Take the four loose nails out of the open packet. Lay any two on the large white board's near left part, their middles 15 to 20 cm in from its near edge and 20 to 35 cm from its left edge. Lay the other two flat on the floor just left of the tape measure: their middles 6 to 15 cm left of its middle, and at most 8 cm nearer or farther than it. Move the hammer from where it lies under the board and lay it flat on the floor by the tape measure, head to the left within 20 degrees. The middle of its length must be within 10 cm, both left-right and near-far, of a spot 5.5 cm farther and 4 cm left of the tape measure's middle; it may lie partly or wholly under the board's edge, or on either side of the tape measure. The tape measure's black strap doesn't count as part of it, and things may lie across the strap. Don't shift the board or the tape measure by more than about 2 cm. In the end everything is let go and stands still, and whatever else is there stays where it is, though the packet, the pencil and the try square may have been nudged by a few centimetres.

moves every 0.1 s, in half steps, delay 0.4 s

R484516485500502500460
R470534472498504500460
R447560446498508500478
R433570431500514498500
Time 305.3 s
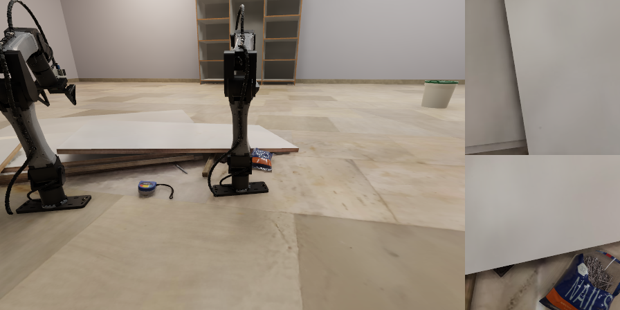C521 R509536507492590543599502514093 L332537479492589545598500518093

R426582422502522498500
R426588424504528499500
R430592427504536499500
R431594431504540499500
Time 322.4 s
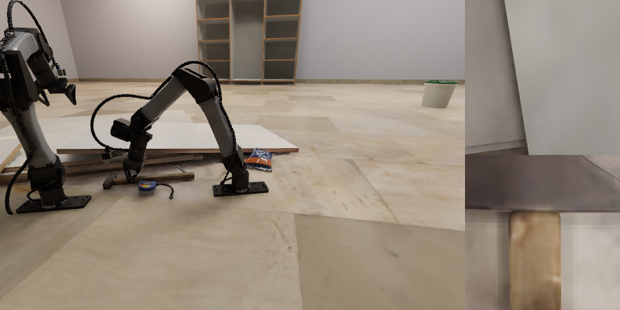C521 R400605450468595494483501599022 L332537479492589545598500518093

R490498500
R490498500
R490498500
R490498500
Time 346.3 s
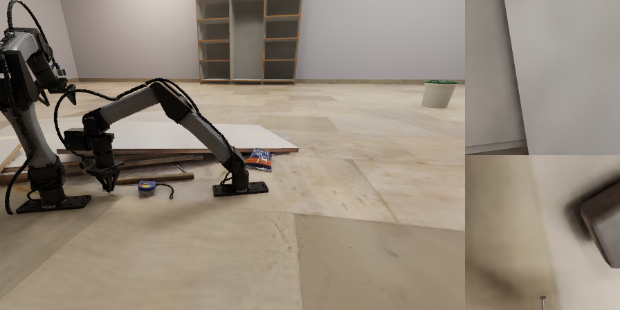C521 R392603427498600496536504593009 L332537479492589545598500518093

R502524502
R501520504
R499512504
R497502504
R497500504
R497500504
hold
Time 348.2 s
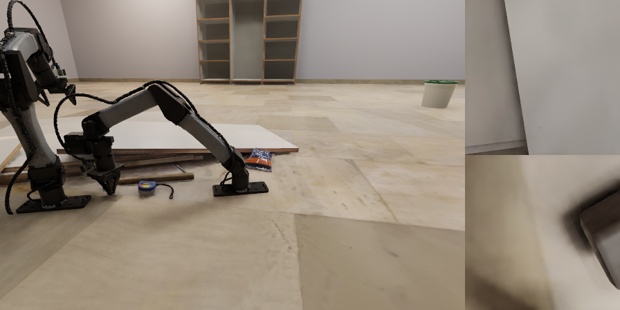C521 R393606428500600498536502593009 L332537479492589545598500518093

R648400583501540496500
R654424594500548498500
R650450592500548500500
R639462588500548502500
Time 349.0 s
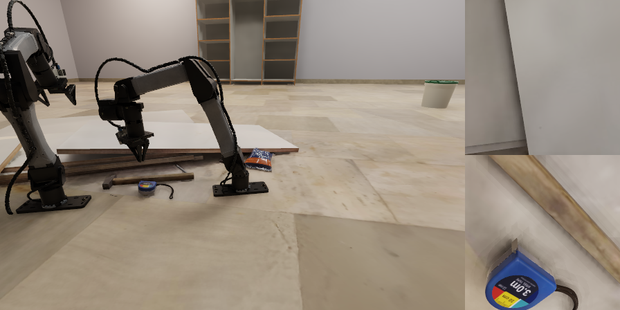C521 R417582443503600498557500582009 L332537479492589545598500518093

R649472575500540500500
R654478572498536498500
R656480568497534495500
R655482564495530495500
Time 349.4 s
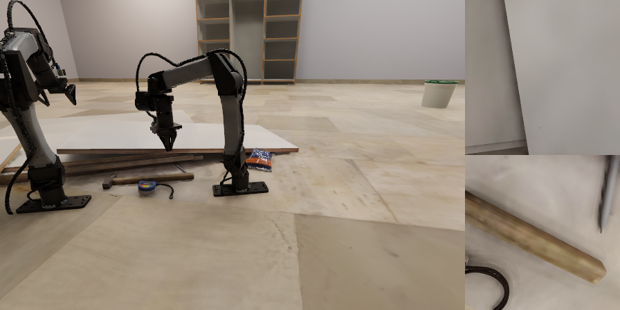C521 R442577460501600498579501562009 L332537479492589545598500518093

R654484560493528495500
R653486555492524497500
R651486551492522499500
R645484554494520501500
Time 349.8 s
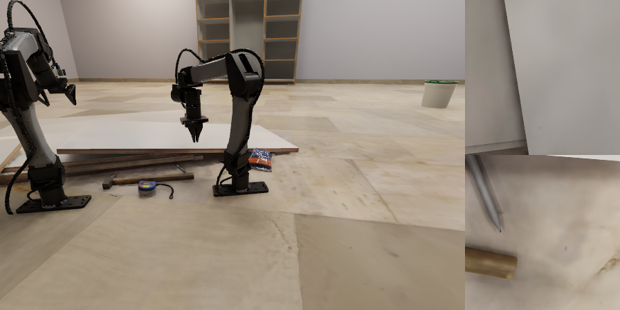C521 R462574474499600498592501540009 L332537479492589545598500518093

R640482559496518501500
R637484565496518501500
R637486563497518504500
R637486563497520504500
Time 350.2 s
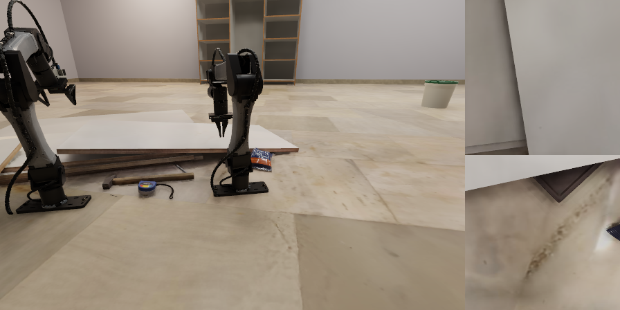C521 R492572489500600495599500512009 L332537479492589545598500518093

R623514548499516504500
R606542533499512504500
R565560510
R538562505
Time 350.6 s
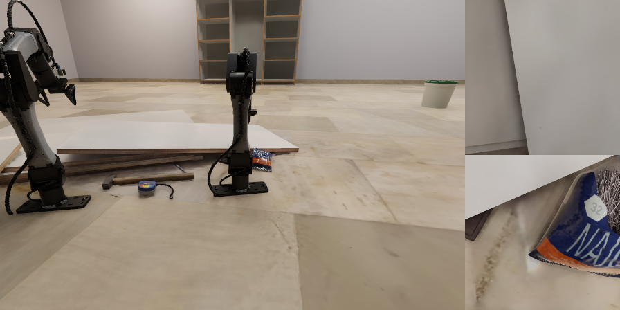C521 R517571502499600493600501493009 L332537479492589545598500518093

R512542500
R504520503504496501500
R499504506
hold
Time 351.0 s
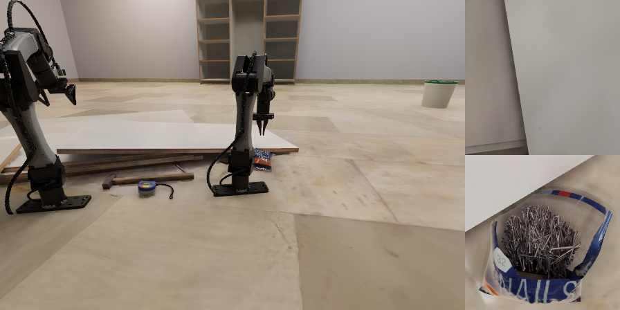C521 R534578507497600492598501482009 L332537479492589545598500518093

R496500497
R495502495
R495500493
R495500493
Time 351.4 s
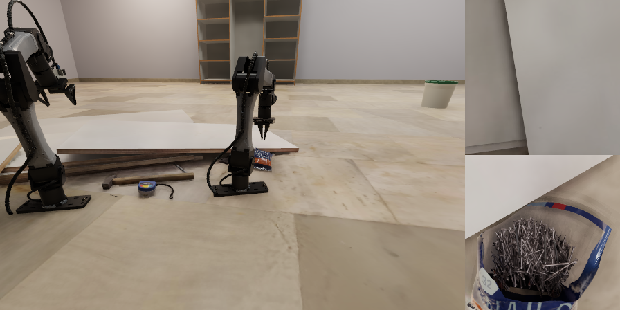C521 R536581508498600493599501484009 L332537479492589545598500518093

R495500493
R495500493
R495500493
R495500493
R495500495
R495498495
R496498497
R496498497
R498496498
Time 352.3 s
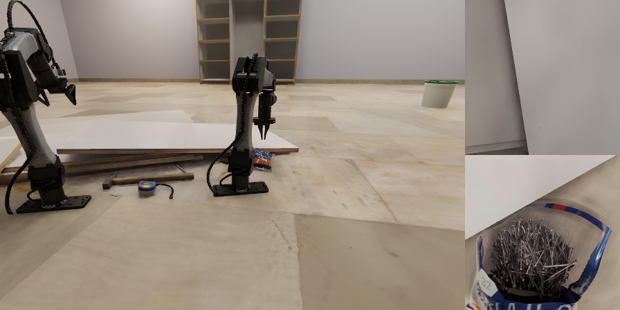C521 R536582508498600493599501484009 L332537479492589545598500518093

R498496500
R498496500
R498496500
R498496500
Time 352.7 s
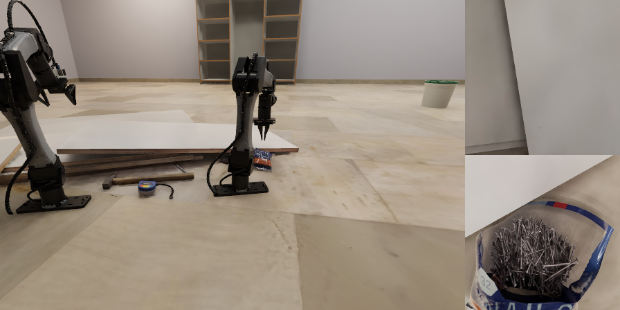C521 R535582507498600492599501484009 L332537479492589545598500518093

R498496500
R498496500
R505512507509500497500
R509530516517498495500
R513546521521498494500
R517548529524500490500
R518538534524500492500
R516530533519500493500
R515518529517500495500
R512516522513500496500
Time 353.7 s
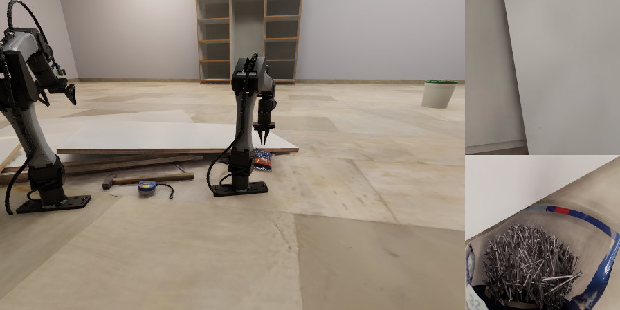C521 R536588506498600495599501485009 L332537479492589545598500518093

R507510516509500497500
R506504513507500497500
R504500511
R503500509
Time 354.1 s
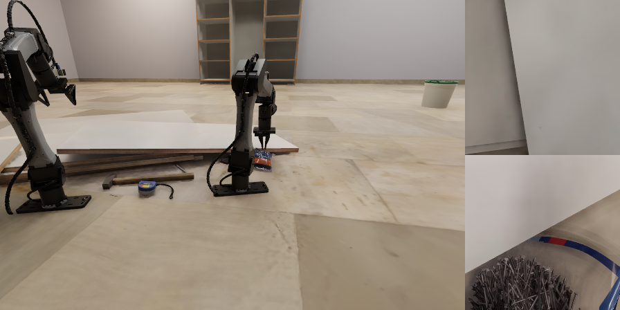C521 R537594508501600501599499485009 L332537479492589545598500518093

R503500507
R503500507
R501500506
R501500506
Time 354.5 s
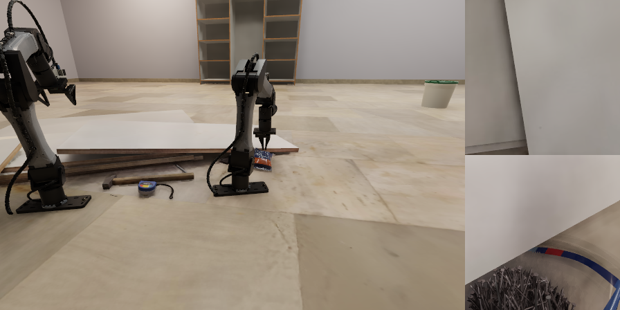C521 R538595509502600503599499485009 L332537479492589545598500518093

R501500506
R501500504
R501500504
R501500504
R501500504
R501500504
R501500504
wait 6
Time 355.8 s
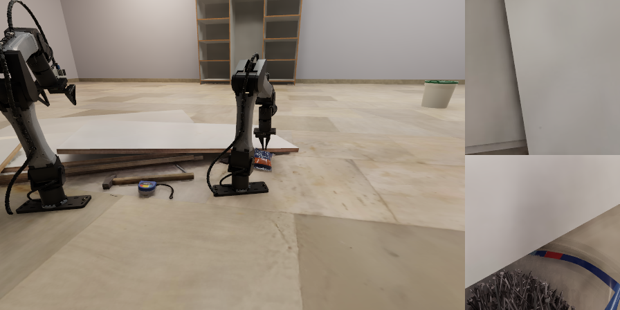C521 R538595510502600503599499485009 L332537479492589545598500518093

R498512498495500503500
R497526493491500505500
R498536489487500506500
R496544487484500507500
R496540487484500507500
R498534489487500506500
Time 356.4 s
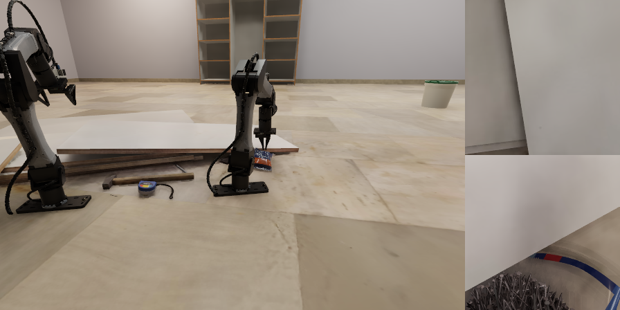C521 R538595510502600504599498485009 L332537479492589545598500518093

R497528491489500506500
R497526491489500506500
R497526491491500505500
R497526491491500505500
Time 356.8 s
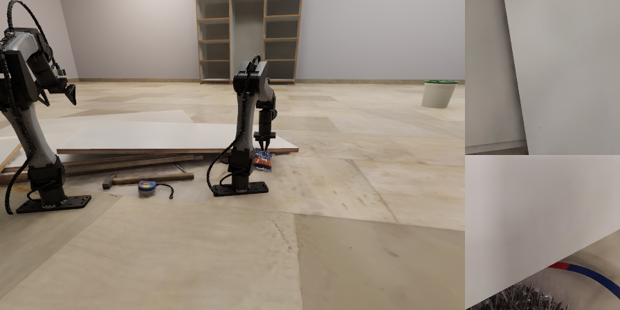C521 R538600509500600498599500485009 L332537479492589545598500518093

R497526491491500505500
R498528489489500506500
R498526489489500506500
R498526489489500506500
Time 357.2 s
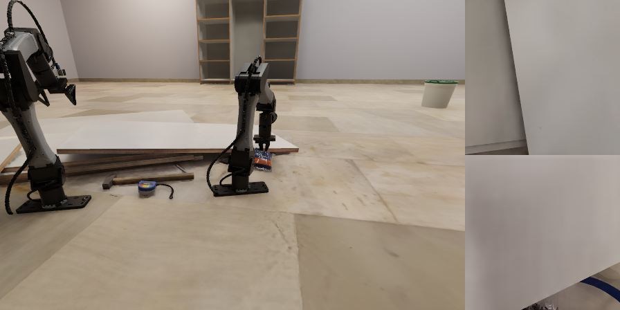C521 R537603508498600494599501485009 L332537479492589545598500518093

R496524489491502505491
R496522489491502505491
R496522489491502505500
R496522489491502505500
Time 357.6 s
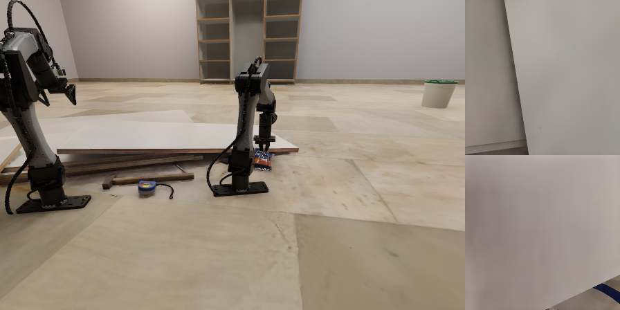C521 R537604508498600493599501485009 L332537479492589545598500518093

R496522489491502505500
R499504494493502505500
R502488498495502503500
R509462504498502502500
R514438511
R516402515
R512378510
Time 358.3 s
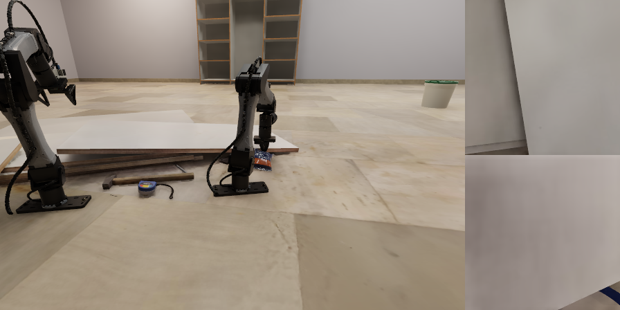C521 R537604508498600493599501485000 L332537479492589545598500518093

R503386494
R497400481495498503500
R493436472493498505500
R492456476
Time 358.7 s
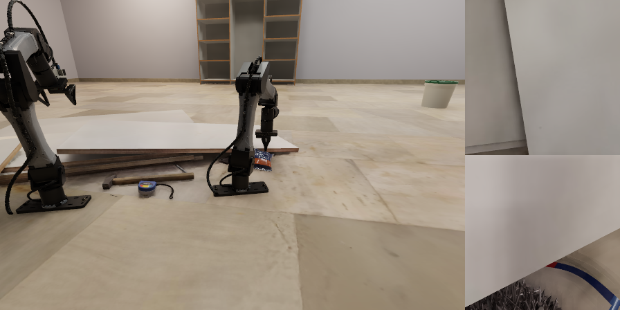C521 R540595512498600494599501484000 L332537479492589545598500518093

R495470485
R495474491
R498474498
R500474500
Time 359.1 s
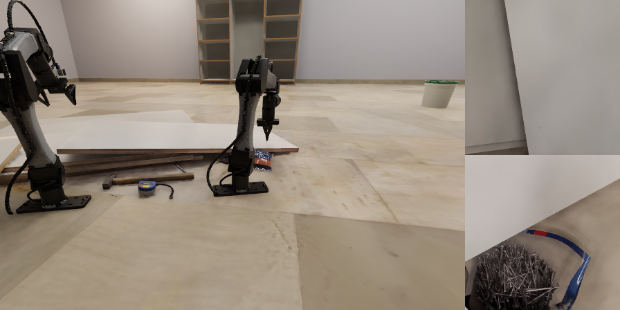C521 R541584512498600493599501485000 L332537479492589545598500518093

R500474500
R500474500
R500474500
R500474500
